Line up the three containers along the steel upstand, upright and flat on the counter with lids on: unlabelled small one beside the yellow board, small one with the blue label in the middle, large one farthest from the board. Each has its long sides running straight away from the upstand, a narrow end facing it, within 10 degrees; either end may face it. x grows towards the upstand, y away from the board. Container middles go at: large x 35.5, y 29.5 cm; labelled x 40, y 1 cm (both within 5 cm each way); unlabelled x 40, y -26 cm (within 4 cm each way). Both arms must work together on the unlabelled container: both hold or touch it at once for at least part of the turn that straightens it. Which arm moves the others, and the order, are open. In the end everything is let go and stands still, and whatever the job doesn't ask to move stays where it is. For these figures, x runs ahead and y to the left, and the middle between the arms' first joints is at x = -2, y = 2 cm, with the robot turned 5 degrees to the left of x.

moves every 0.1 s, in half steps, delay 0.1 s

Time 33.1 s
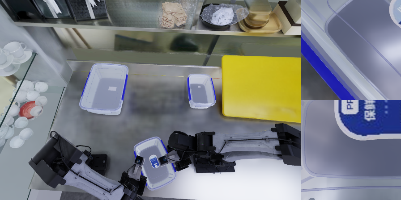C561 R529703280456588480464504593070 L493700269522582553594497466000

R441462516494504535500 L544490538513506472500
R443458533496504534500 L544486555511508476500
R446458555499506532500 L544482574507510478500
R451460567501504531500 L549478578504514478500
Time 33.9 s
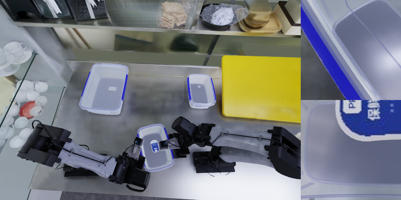C561 R529703296449584483479507598070 L492701293527579555592495462000

R457458579509496525500 L556482566501526483500
R461462582508496523500 L560480565499528481500
R463462582510498522500 L563478566498528479500
R467466584511498519500 L566476567498530479500
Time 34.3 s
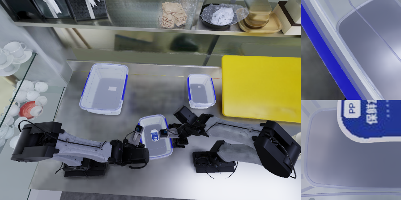C561 R528702308446583486484506599070 L491702307528580553591496458000

R468466586509498518500 L567476568500530478500
R471470587508500516500 L568474570502532477500
R473472585508500516500 L571474570502532477500
R476472586507502514500 L571476570502532477500
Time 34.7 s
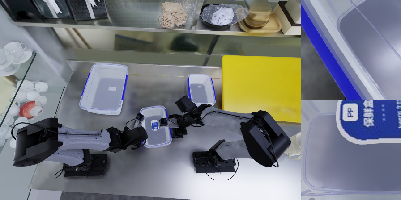C561 R528701321444582490488505599070 L491702320531581550588495454000

R477474588507502514500 L572472575503532479500
R479476588506502513500 L575466580504532478500
R482480584505502511500 L577462586506530477500
R482480584505504511500 L578462588508530476500
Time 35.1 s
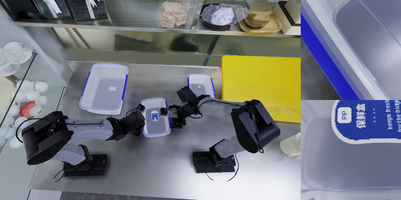C561 R528700334443582493493503600070 L492704332533583545586494449000

R482480584505504511500 L576460589508530476500
R483480586505504511500 L576462589508532476500
R483482586504504509500 L574462590509530474500
R482482584504504509500 L574462590511530476500
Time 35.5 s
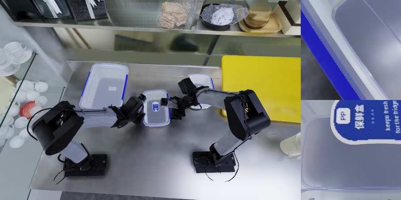C561 R529700347442582497498502600070 L493704346536583542583492445000

R482482584502502511500 L573462591511530476500
R482482584502502511500 L573464591509530477500
R480482585502502511500 L572466589507530478500
R481484583502502511500 L570468588508530480500
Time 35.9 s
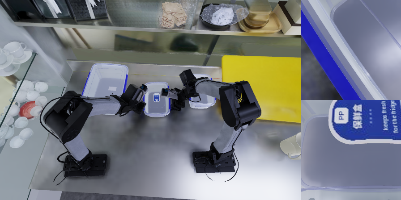C561 R531700361442582500503502600070 L494703361539582541581491442000

R479484581502502511500 L568468584508530480500
R478484579502502511500 L569468582507528478500
R477484570501500509500 L567470571507528478500
R476484562501498509500 L565474562506526479500
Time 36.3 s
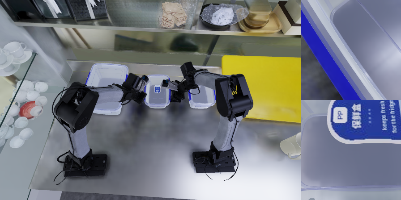C561 R531700374442582503507501600070 L495703375541582540578490439000

R478486546501496509500 L563476544505524482500
R479490533500496507500 L563476533506522484500
R488494518498496501500 L552480516506522491500
R494496509499494496500 L543484510505520497500
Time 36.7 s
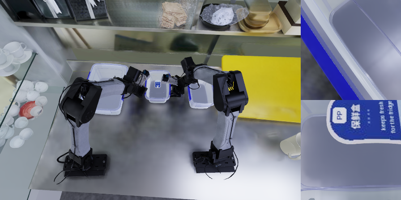C561 R532700380443582503508502600070 L496702381542582539577491436000

R505500504500496486500 L529490507506518506500
R517506503501496476500 L516494509506516513500
R531504503499496477500 L503494508506512513500
R543500500498496479500 L489492509505510511500
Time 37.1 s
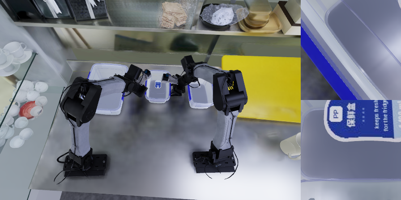C561 R534699381448585503507500600070 L495701381538585537573496432000

R541480497498496487500 L489474509503506505500
R540458495498498489500 L493446512504506499500
R528428498500498493500 L501416519508504494500
R517404501504498495500 L508390523512504492500
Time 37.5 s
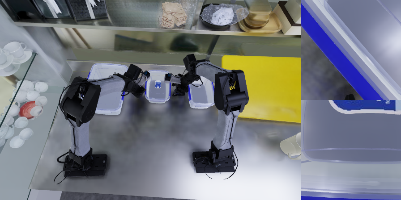C561 R540697380452588500506503600070 L491701379533588533572498431000

R511390498 L514382522513504491500
R510386493 L514382517511504491500
R511420491 L512418511507502493500
R511454488 L510450508504502495500
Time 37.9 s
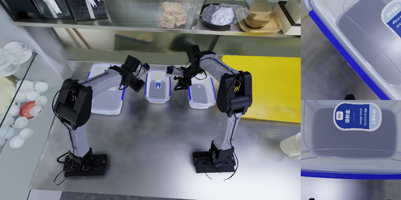C561 R540682382452587504505499600070 L492686382535586536572500430000

R509482484494500494500 L512474507503502493500
R508488490 L513480508504502492500
R505486497 L517476515507502493500
R506486501 L517474515509502492500
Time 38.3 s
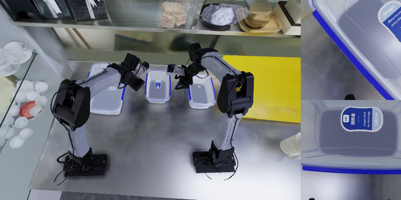C561 R541681380452588501505502600070 L491686380534588534572500430000

R504490502 L517476515509502492500
R503494501 L516480513507502493500
L514482510506502494500
L510486508504502495500
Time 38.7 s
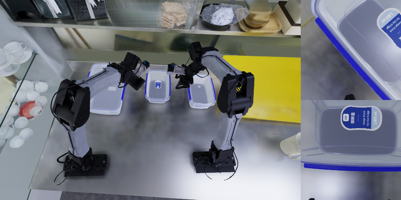C561 R541680380454589501505502600070 L492683382536586536571500430000

L507494503
hold
hold
hold
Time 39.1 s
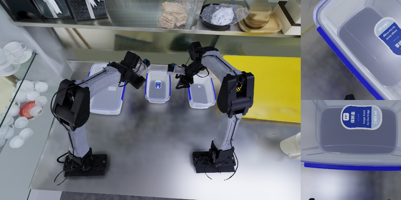C561 R541680380454589501505502600070 L493682383537585537571499430000

hold
R501478494503500501524 L497480492500500500540
R502458489503500501524 L494460487500500500540
R505436482501500502513 L489438481500500500540
R506422477 L489426476498500501540
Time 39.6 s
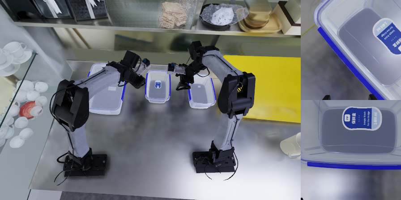C561 R541675380454589502505500600093 L493678382538584538571500430047

R510422472 L487426473497500502540
R511428466 L485434467495500503527
R510440464493500500500 L482450466492500506511
R508446466493500500500 L481458465489500505500
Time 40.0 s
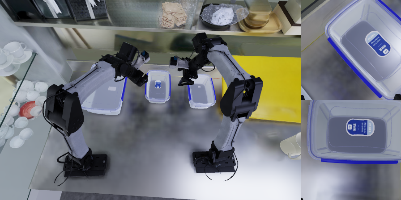C561 R542662377453588505505498600093 L492664380539583540571501430093

R507468471492500498500 L485478474489498505500
R504486481493500500500 L488496479492500506500
R503500486493500500500 L491510482492500506500
R503504491 L493512486493498504500
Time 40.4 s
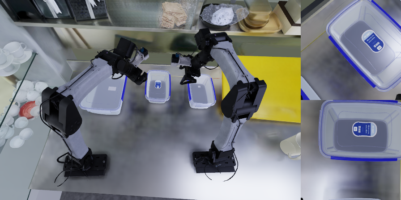C561 R543658375454589503505499600093 L491660378539583539571500430093

R501504494 L493510490495498503500
R501504497 L493508490495498503500
L494508492
L496506493
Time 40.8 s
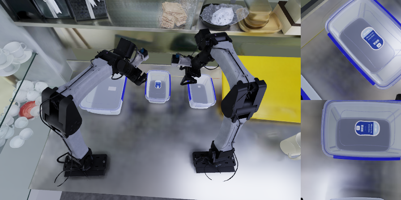C561 R543658374454589502505500600093 L490661377538584538571500430093

L498504497
L497504499
hold
hold
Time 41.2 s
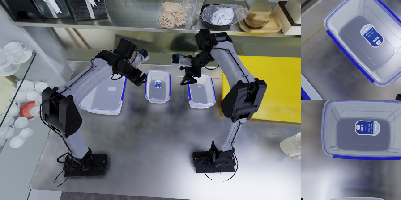C561 R543658374454589502505500600093 L490661377537585537571500430093

hold
hold
hold
hold
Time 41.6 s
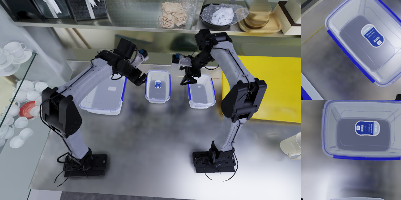C561 R543658374453588502505501600093 L490661377537585537571500430093

hold
hold
hold
hold
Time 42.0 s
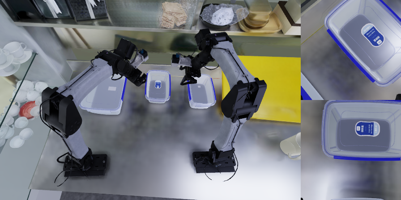C561 R543658374453588502505501600093 L490661377537585537571500430093

hold
hold
hold
hold
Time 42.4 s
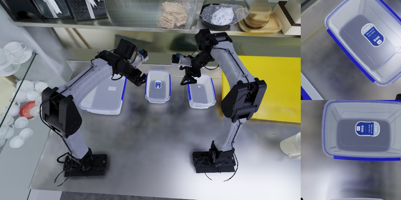C561 R543658374453588502505501600093 L490661377537585537571500430093

done
